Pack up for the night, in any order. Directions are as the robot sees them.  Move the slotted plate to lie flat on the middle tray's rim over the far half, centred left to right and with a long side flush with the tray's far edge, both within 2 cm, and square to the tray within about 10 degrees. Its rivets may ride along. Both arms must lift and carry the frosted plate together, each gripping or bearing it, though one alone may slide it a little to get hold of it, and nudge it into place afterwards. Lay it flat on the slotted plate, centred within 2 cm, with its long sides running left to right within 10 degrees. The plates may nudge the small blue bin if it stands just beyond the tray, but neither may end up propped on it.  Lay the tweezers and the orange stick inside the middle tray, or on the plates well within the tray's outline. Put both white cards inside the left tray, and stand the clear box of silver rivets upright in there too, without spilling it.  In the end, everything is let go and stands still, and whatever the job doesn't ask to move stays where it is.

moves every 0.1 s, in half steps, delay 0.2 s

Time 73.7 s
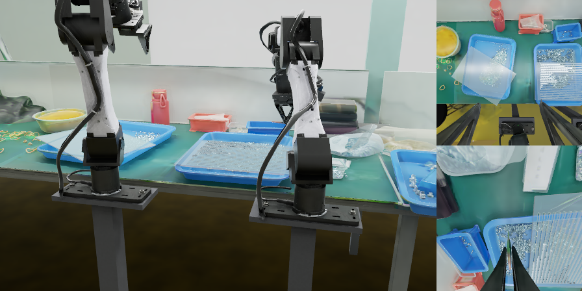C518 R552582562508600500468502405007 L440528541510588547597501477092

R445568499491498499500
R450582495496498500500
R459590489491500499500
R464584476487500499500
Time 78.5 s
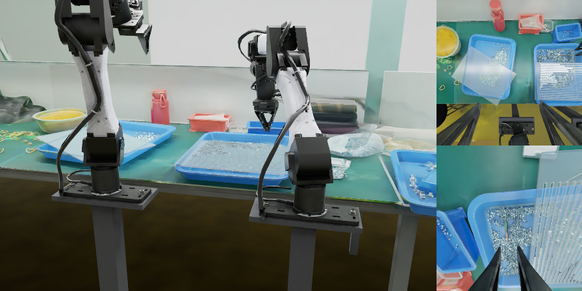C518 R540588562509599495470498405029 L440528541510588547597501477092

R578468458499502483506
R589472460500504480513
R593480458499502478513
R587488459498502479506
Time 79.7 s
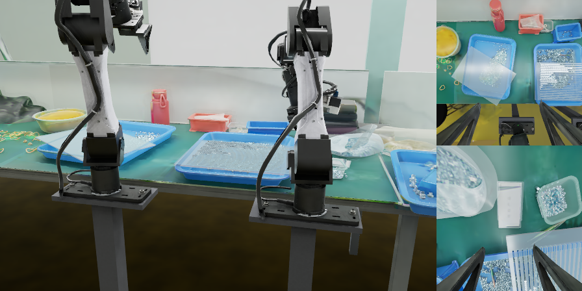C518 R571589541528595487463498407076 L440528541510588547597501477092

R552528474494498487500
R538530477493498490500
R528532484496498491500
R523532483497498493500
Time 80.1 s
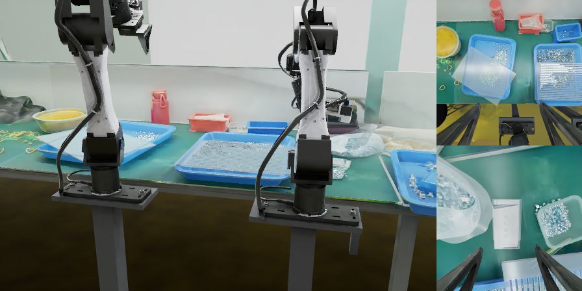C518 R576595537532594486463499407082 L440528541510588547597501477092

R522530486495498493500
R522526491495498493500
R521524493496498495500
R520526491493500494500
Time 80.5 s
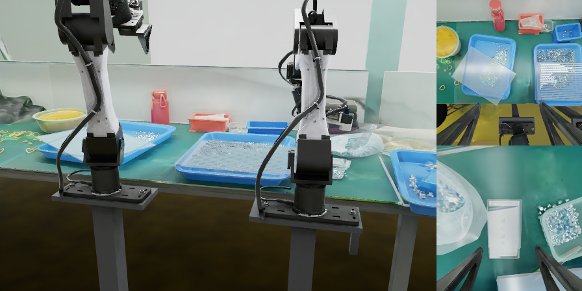C518 R576599537532594487463500407082 L440528541510588547597501477092

R521522489493500494500
R521524493493500494500
R521526498491500495500
R522528499491500495500
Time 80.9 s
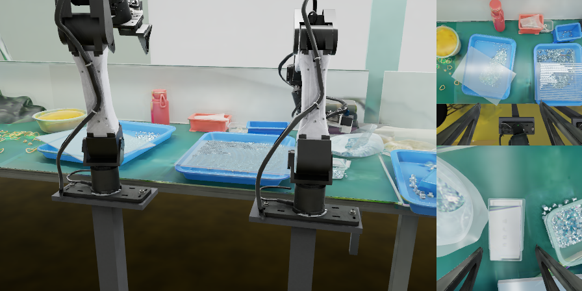C518 R576600537533594489463501407082 L440528541510588547597501477092

R522528501491500495500
R521518504494500496500
R521514504494500496500
R521514504496500495500
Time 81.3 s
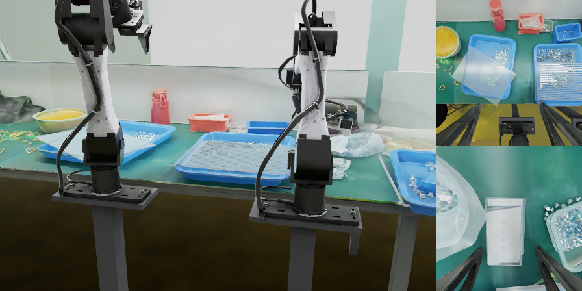C518 R576602537533594487463500407082 L440528541510588547597501477092

R519514505496500495500
R519512505496500495500
R517510504
R512506502
R507502501
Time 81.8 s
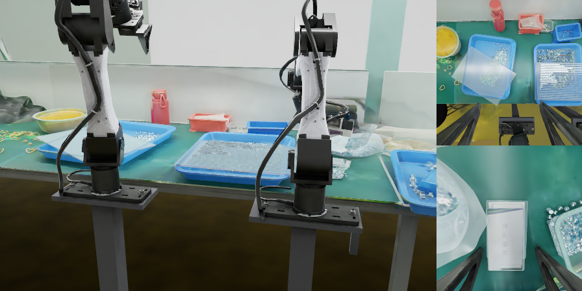C518 R578604537534593485463499407082 L440528541510588547597501477092

R504502498
hold
hold
hold
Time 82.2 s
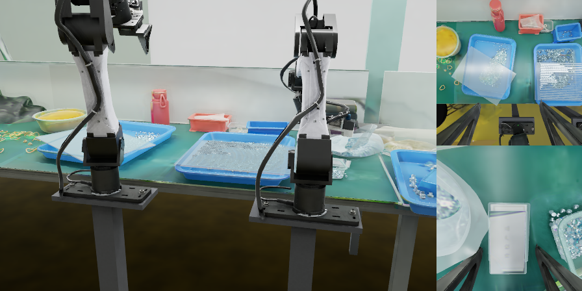C518 R579604538535593485464499407082 L440528541510588547597501477092

R500502500498500501495
R502502499498500501495
R499502498498500501494
R498502496498500501494
R497502497499500503494
R497502497499500503494
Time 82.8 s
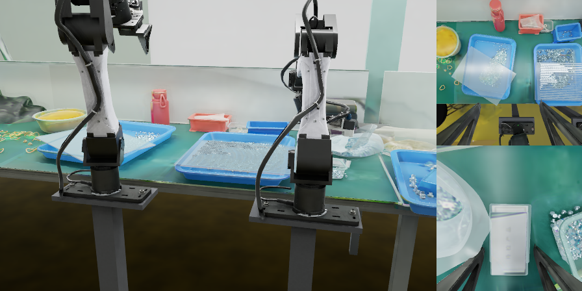C518 R579604538535592485463499407073 L440528541510588547597501477092

R497502497499500503494
R495502498501500502494
R496502500501500502494
R495502498499500503494
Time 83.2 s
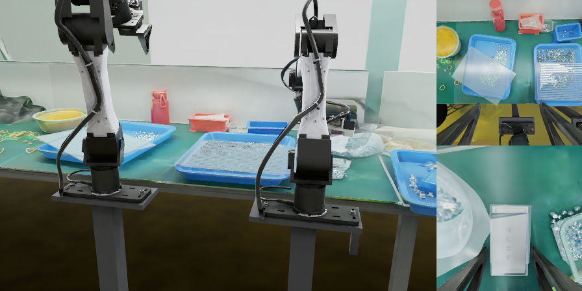C518 R579604538535592485463499407064 L440528541510588547597501477092

R495502498499500503494
R496502500501500502495
R496502500501500502495
R497494493499500503507
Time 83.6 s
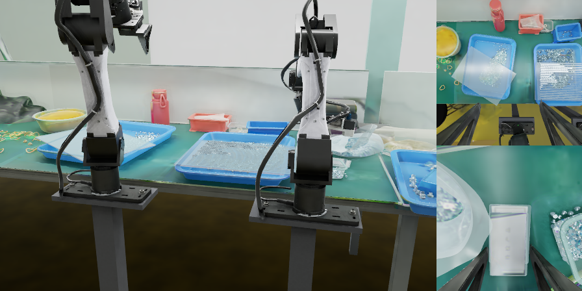C518 R579604538535592485463499407063 L440528541510588547597501477092

R497486488
R499464494
R504444498
R506420504
R512400519514500496500
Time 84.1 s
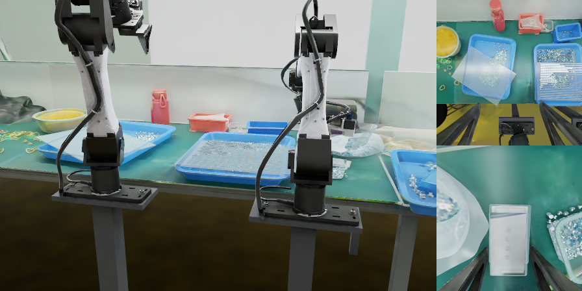C518 R579602534533592479463492407063 L440528541510588547597501477092

R512398512517498493500
R509400507518498492500
R510420509517500493500
R512440512515500494500
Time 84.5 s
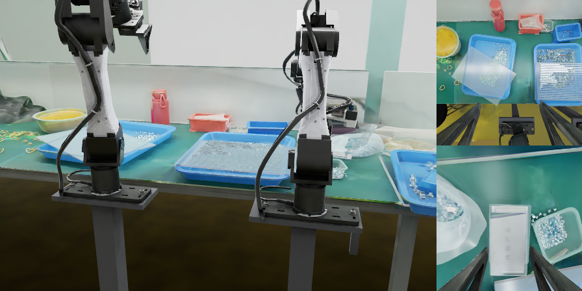C518 R579593533532592480464492407063 L440528541510588547597501477092

R511454515513500494500
R510458513513500494500
R510458513513500494500
R510458513513500494500
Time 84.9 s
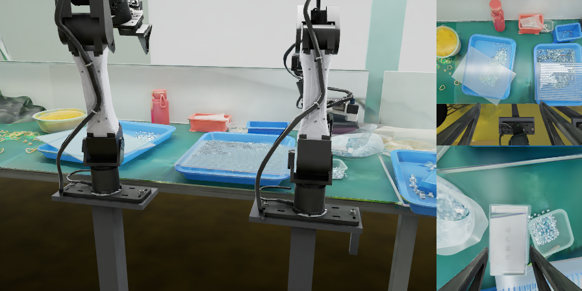C518 R579592533532593480463493407063 L440528541510588547597501477092

R510462513512500493500
R508474508508500494500
R505488502
R504498500
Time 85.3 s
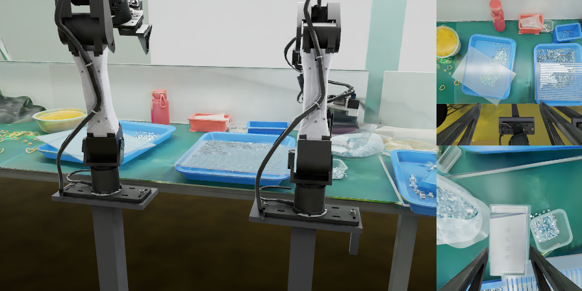C518 R579587535533593485463499407063 L440528541510588547597501477092

hold
hold
hold
hold
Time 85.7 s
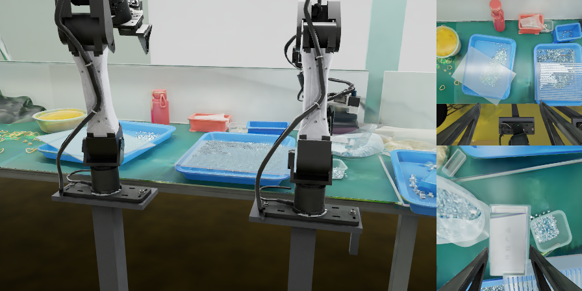C518 R580587535534593486463499407063 L440528541510588547597501477092

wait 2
R488488498498496501500
R480474498498492501500
R455464495500484500500
R431460497504476500500
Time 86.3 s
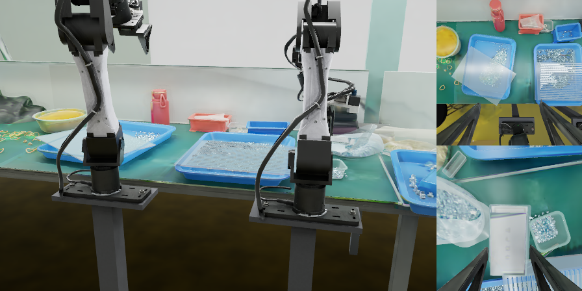C518 R579585534535592484464497407063 L440528541510588547597501477092

R413460494504470500500
R410476482498470501500
R411492475494470501500
R410500473492470501500
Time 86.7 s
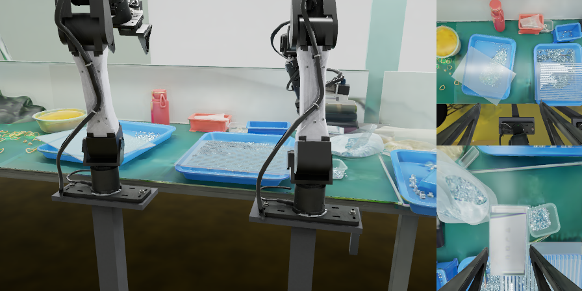C518 R566577535537593494479503402063 L440528541510588547597501477092

R435504476492478501500
R435504476494478501500
R428506474494474501500
R412504472493470499500
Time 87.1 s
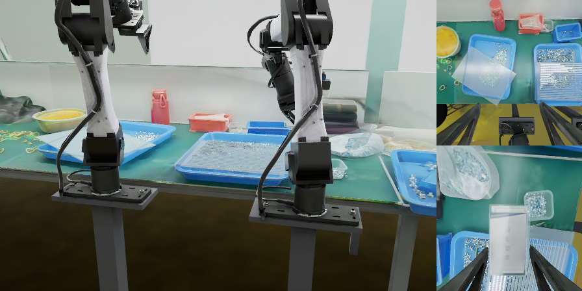C518 R555576534537593499492502400063 L440528541510588547597501477092

R435506476494478501500
R438506477494478501500
R430508473493476499500
R416508471493470499500
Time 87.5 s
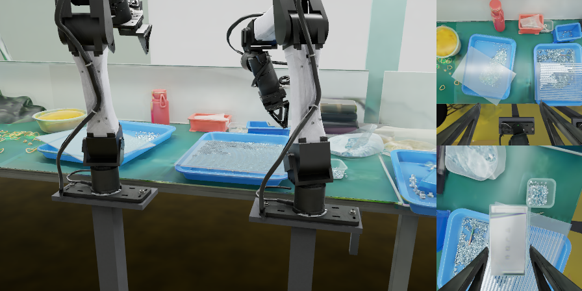C518 R543574532537593504506502400063 L440528541510588547597501477092

R437508475496478500500
R440510476496480500500
R433510474495476498500
R417510473495472498500
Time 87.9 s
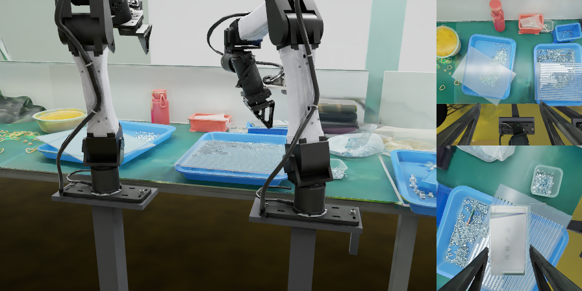C518 R533574531537593508518501402063 L440528541510588547597501477092

R438510477495478498500
R438512483496480500500
R430512484497478499500
R412514483497472499500
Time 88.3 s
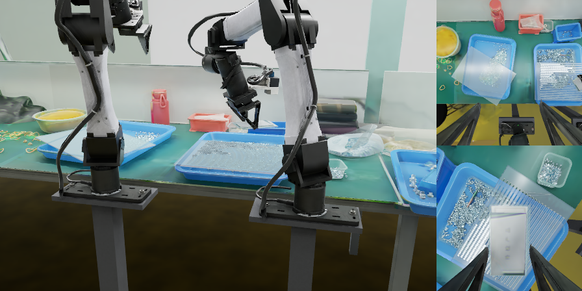C518 R522574528535593513531501405063 L440528541510588547597501477092

R432518488495478498500
R434524489494478496500
R427528488493476494500
R412528483493470494500
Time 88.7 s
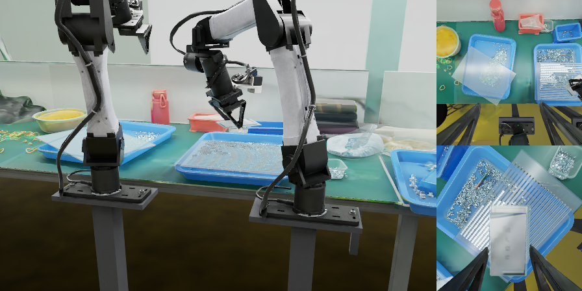C518 R510573526532593518543503410063 L440528541510588547597501477092

R434528487493476494500
R438528487493476494500
R429530487493474494500
R412532483493468494500
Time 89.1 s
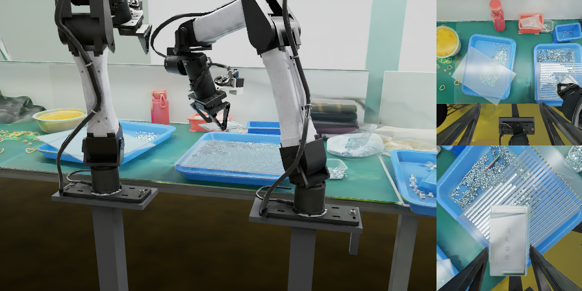C518 R499574524530593522554503416063 L440528541510588547597501477092

R435532484493476494500
R437534485495476493500
R429536487496474495500
R414542482495468493500
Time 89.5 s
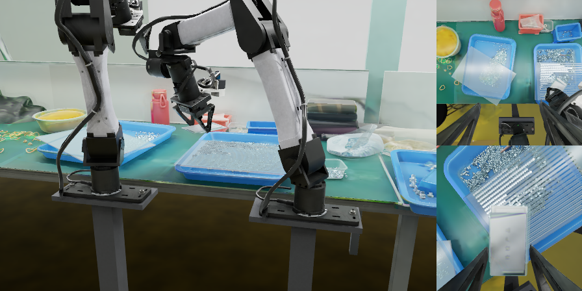C518 R486576523527593527566502425063 L440528541510588547597501477092

R432540483495476493500
R435544484495476493500
R429546487496474495500
R415552484498470494500
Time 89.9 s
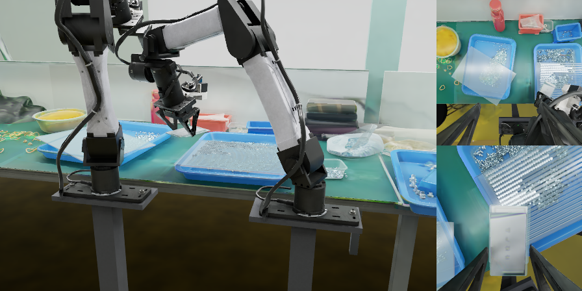C518 R475579521523593530576502434063 L440528541510588547597501477092

R436548484495476493500
R443556483495476493500
R440564487498476494500
R430576484497474493500
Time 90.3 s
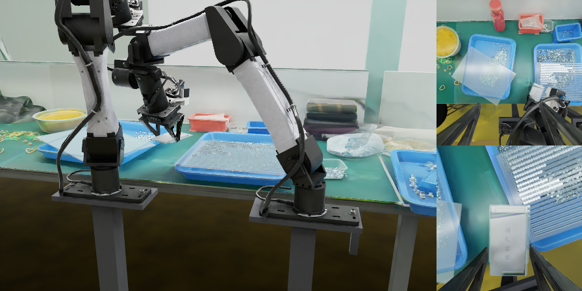C518 R466582520520593532582502443063 L440528541510588547597501477092

R444594481494476492500
R460604482494482492500
R487596484494488492500
R509592476493492488500
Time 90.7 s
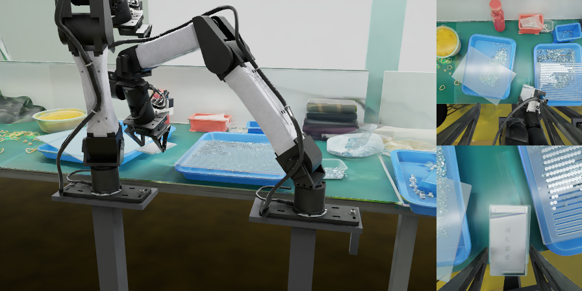C518 R454592520513592536588506453063 L440528541510588547597501477092

R513582475492494486500
R510570478492496486500
R505558481493496488500
R503552481493496488500
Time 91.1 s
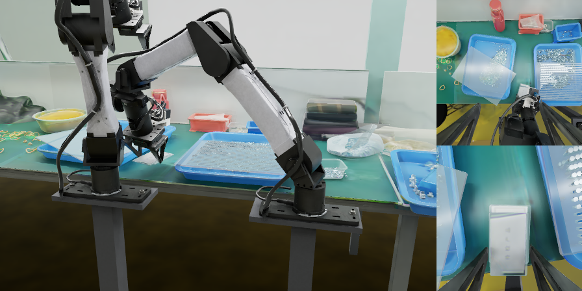C518 R455597520514592536588505454063 L440528541510588547597501477092

R503546481493496490514
R501542482494496492513
R499536483494496492508
R501536482494496492500
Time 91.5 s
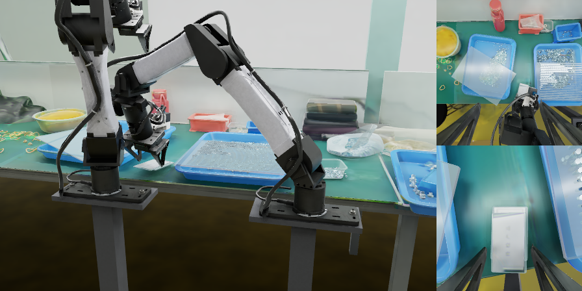C518 R455599520515592535589503454076 L440528541510588547597501477092

R501532487495496493500
R501518491
R497494499
R493476503
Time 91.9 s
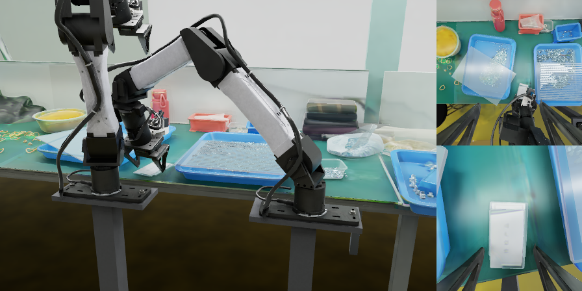C518 R455603518517592534589499455076 L440528541510588547597501477092

R490450507
R488432507
R498434505
R505440502
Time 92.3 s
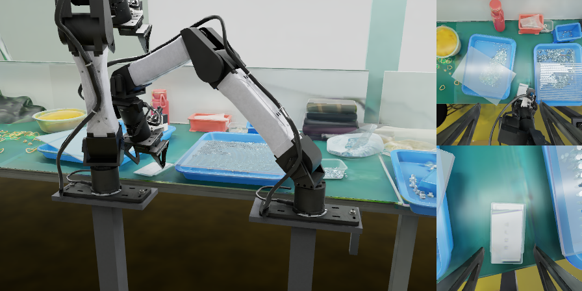C518 R455597518519592533590497456076 L440528541510588547597501477092

R507452501502502506500
R500452504504502509500
R496452506505502511500
R496452506505502511500
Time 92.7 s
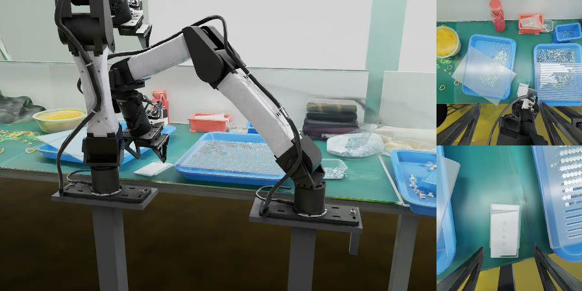C518 R456596517521592532590494456076 L440528541510588547597501477092

R496452506505502511500
R496452506505502511500
R496458506504502509500
R497476503502502506500
R496494502
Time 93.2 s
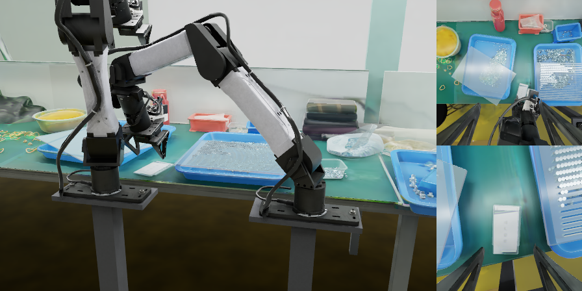C518 R455591518518592533590498456076 L440528541510588547597501477092

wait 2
R509490496498500501500
R518480492
R544472481496496500500
R569472473493494499500
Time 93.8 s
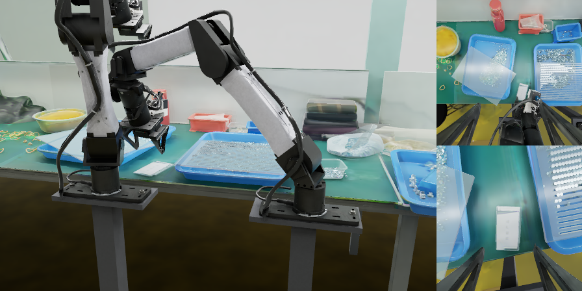C518 R455588518517593534590500456076 L440528541510588547597501477092

R580480468490492498500
R583490471488492498500
R587502469488490497500
R588508467488488497500
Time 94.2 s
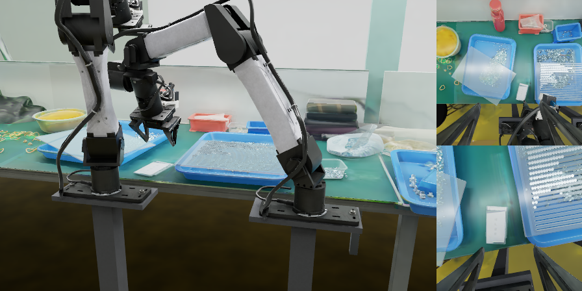C518 R466582513515594532591500458076 L440528541510588547597501477092

R561512476489490496500
R561512474489490496500
R570518470488490497500
R587520465488490497500
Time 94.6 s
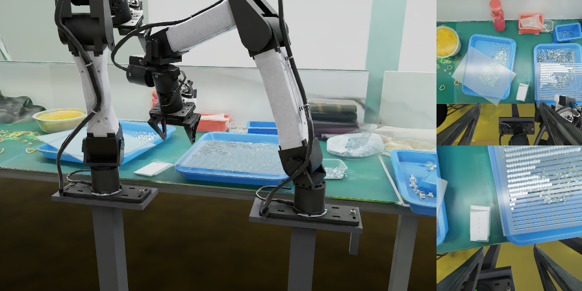C518 R478580508513595529592498462076 L440528541510588547597501477092

R562514478491492499500
R561516474491490499500
R568526471490488498500
R586528463488488497500
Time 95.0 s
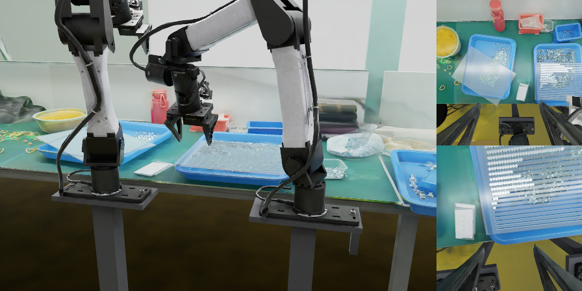C518 R489580504511596527594499465076 L440528541510588547597501477092

R561522474490490498500
R560526472490488498500
R567536469488488498500
R584540462488488497500
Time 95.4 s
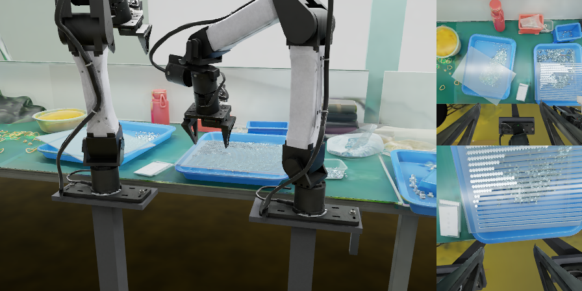C518 R500581500509597525595499468076 L440528541510588547597501477092

R557532471490488498500
R544540477490488498500
R539550479490490498500
R544556477489492496500
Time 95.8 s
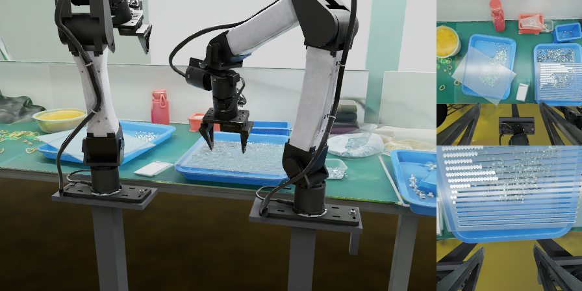C518 R508584497507597523596500472076 L440528541510588547597501477092

R538548477492492497500
R529544481492492497500
R521542482492494497500
R517542484492496497500
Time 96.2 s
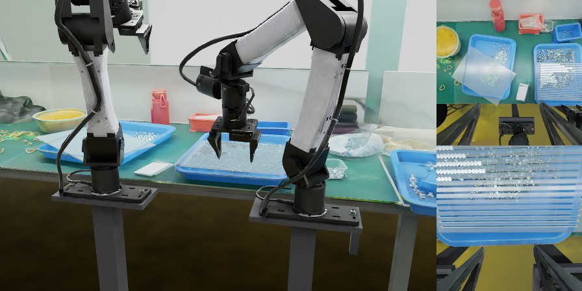C518 R513589496506597522596500474076 L440528541510588547597501477092

R515540485492498497500
R516536487492498497500
R513534490494498496500
R510534493493498494500
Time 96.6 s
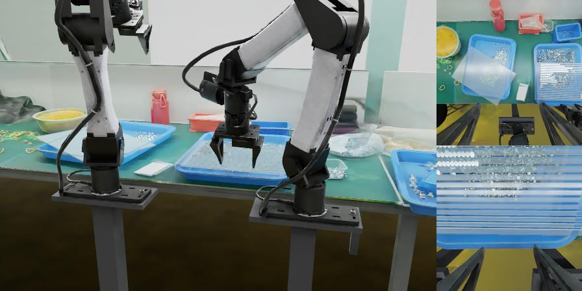C518 R513592495505597522597501475076 L440528541510588547597501477092

R510532493493498494500
R511532491491498493500
R515530489491498493500
R515530489491500493500
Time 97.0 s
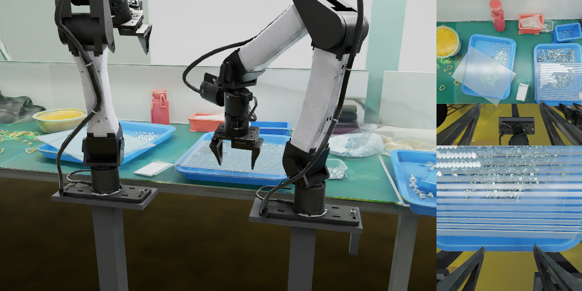C518 R513593496504597523597502475076 L440528541510588547597501477092

R514528487491500493500
R514528487491500493500
R512522488491500495500
R506514493
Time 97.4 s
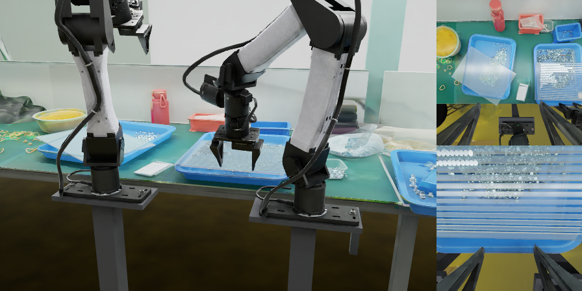C518 R514595496506598521597500475076 L440528541510588547597501477092

R501506497
hold
hold
hold
